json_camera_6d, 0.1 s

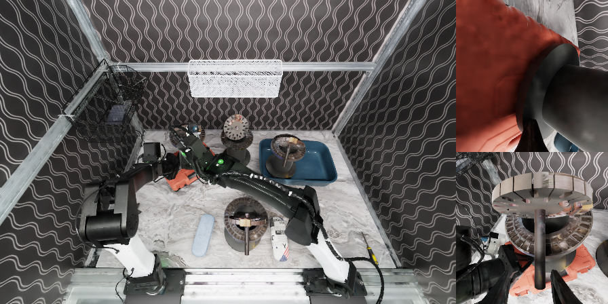R -147 -6 710, -43 -30 85, 90 -13 41, 44. L -216 59 869, 39 -3 92, 42 -88 -20, 1. Camera 800, 0 -63 -78
{"right": {"position": [-0.147, -0.006, 0.710], "rotation": [0.011, -0.944, -0.329, 0.903, -0.132, 0.408], "gripper": 0.044}, "left": {"position": [-0.216, 0.059, 0.869], "rotation": [-0.821, -0.466, 0.331, 0.421, -0.884, -0.202], "gripper": 0.001}}

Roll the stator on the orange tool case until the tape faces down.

{"right": {"position": [-0.148, 0.004, 0.735], "rotation": [-0.027, -0.951, -0.306, 0.913, -0.148, 0.380], "gripper": 0.044}, "left": {"position": [-0.216, 0.087, 0.881], "rotation": [-0.824, -0.434, 0.364, 0.422, -0.899, -0.116], "gripper": 0.001}}
